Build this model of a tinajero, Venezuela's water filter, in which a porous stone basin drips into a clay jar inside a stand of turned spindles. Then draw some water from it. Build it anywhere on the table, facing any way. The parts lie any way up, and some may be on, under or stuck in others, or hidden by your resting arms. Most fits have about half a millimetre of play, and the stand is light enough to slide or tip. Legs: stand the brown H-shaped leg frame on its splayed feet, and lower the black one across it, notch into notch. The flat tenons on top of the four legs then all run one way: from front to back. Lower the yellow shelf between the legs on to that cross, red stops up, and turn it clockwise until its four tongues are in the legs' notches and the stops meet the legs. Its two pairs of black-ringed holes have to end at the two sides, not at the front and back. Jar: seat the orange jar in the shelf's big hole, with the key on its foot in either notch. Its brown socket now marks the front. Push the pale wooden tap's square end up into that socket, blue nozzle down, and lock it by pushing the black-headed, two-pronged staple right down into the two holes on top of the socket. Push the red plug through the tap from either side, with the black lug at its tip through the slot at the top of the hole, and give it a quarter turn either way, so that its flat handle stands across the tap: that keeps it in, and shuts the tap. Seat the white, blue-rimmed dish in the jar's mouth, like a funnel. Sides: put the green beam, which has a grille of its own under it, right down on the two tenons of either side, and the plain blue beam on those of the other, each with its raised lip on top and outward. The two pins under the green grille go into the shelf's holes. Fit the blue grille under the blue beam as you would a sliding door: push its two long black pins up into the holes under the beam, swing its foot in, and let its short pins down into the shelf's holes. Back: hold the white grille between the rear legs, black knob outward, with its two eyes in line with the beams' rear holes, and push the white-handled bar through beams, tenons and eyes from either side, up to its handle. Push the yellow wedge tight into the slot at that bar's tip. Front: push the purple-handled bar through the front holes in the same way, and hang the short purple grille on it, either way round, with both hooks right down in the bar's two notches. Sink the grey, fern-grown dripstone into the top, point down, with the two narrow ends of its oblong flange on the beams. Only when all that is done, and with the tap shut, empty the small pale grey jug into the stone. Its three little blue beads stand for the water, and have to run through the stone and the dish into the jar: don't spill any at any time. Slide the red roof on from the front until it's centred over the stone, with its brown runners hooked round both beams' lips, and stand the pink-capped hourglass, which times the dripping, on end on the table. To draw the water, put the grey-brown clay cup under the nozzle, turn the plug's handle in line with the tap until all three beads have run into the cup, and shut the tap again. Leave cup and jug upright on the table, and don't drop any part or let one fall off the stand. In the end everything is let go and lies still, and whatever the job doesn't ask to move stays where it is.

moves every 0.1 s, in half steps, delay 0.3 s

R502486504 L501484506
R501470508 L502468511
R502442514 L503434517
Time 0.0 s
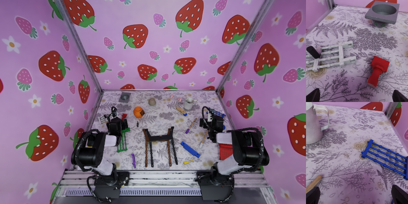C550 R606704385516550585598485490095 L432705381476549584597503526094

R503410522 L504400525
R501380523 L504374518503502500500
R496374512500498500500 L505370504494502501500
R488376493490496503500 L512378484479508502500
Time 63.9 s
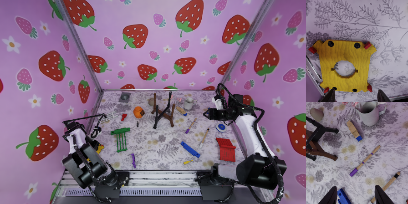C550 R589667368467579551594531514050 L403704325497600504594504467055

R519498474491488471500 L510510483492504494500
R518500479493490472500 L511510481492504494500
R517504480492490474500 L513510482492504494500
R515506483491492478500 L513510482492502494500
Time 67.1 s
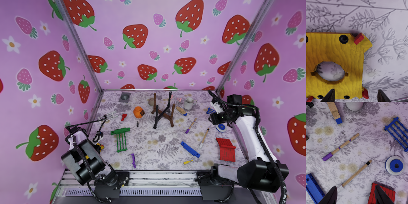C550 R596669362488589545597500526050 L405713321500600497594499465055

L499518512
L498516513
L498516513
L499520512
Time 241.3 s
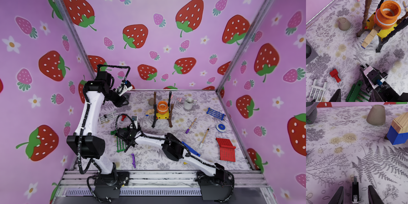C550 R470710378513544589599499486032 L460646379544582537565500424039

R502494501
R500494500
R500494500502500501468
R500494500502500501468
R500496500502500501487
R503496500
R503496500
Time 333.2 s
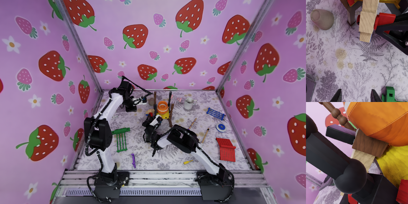C550 R495697389498499600575566502012 L469679390527592527520523405037

R499490494503502465500
R499490494503502465500
R499488494503500465500
R499488494503500465500
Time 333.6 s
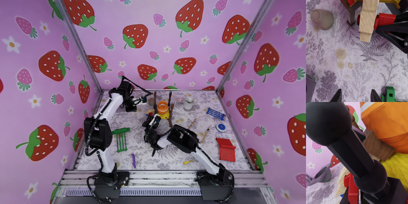C550 R495697389499499600585552501012 L469679390527592527520523405037

R499486494503500465500
R499482494503500465500
R496480495505500466500
R496476495504500468500
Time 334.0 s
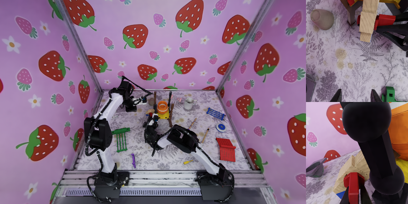C550 R496698389499500600593536501012 L469679390527592527520523405037

R496474495504500468500
R495472494504500468500
R495470494504500468500
R495470494504500468500
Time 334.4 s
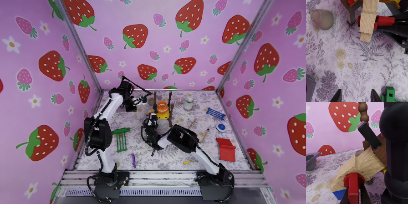C550 R496698389499500600598518501012 L469679390527592527520523405037

R493468492504500468500
R492466491504498468500
R490464493505498469500
R489462492505498469500
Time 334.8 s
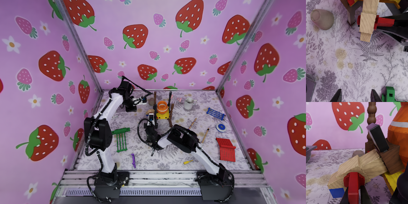C550 R497699389500500600600501500012 L469679390527592527520523405037

R489460492505498469500
R488458489505500469500
R488458489505500469500
R487456488507500468500
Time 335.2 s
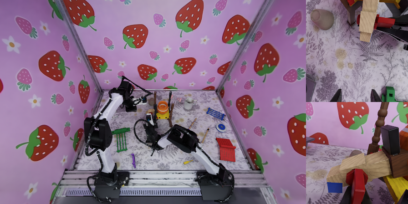C550 R496699389499501600599483501012 L469679390527592527520523405037

R486456489507500468500
R483454490507498468500
R480454490506496465500
R476454489506494462500
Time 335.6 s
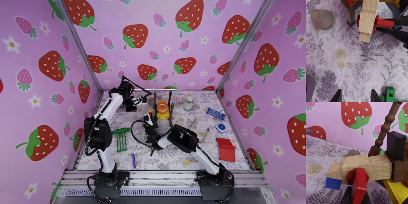C550 R497699389500501600595467500012 L469679390527592527520523405037

R476454489506494465500
R474454488506494465500
R474454488507492473500
R473454490505492479500
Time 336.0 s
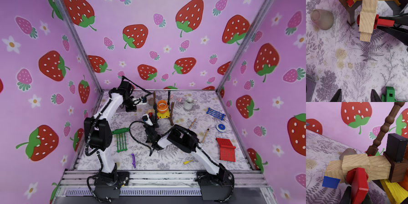C550 R498699389502501600590456499013 L469679390527592527520523405037

R474454488506494485500
R476454489507494488500
R476454489506494489500
R476454489506494489500
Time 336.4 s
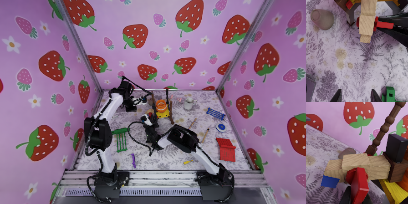C550 R498699389501501600587450499013 L469679390527592527520523405037

R479454492506494492500
R482456494506496495500
R485456497507496498500
R488456496508498503500
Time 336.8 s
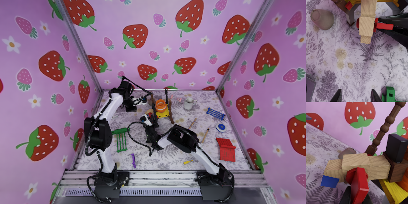C550 R497699389501501600584446500013 L469679390527592527520523405037

R491458498507500508500
R493458500508500513500
R496460502508500516500
R496462502509500519500
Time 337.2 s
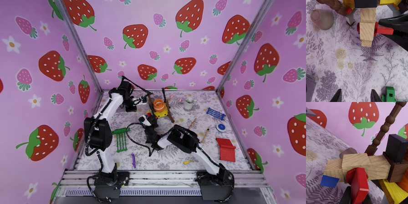C550 R496699388499502600579439502013 L469679390527592527520523405037

R498464503509500519500
R496464502507500518500
R496466502508500516500
R499470502508502516500
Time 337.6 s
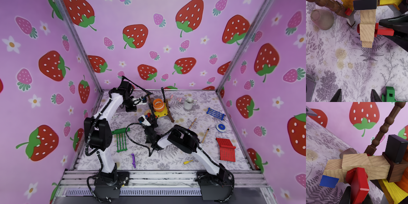C550 R496699388499502600579439502014 L469679390527592527520523405037

R499476502505502514500
R502486501503502510500
R502496501
hold
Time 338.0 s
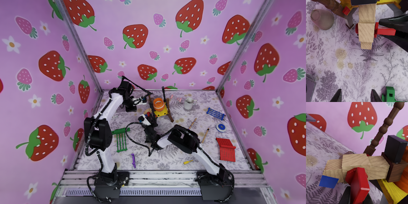C550 R495695388499499600582443500014 L469679390527592527520523405037

R499508502
R497508500
R497508500
R497508500
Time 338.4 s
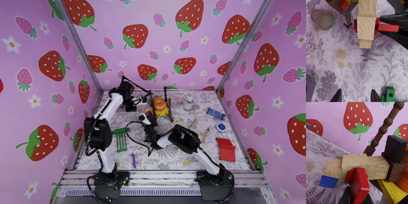C550 R496693388501498600584446498014 L469679390527592527520523405037

R497508500
R499508502
R497508500
R497508500
R499508502498498499500
R500506500499500502500
R500508500
R502508501499500504500
R502510501
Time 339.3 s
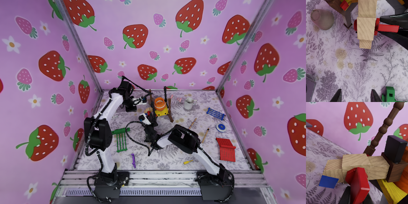C550 R495693388500498600584447499014 L469679390527592527520523405037

R502512501
R503512500499502504500
R503514500
R503516500499502504500
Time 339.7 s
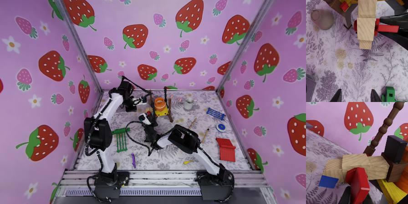C550 R495694388500498600585448500014 L469679390527592527520523405037

R503518500
R503520500499502504500
R503522500
R503524500
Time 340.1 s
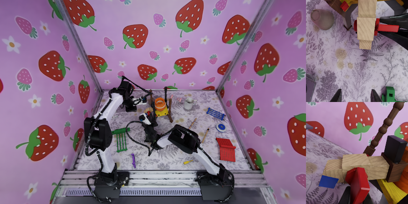C550 R495694388500498600587450500014 L469679390527592527520523405037

R503526500498502503500
R503528500
R503530500498502503500
R503532500
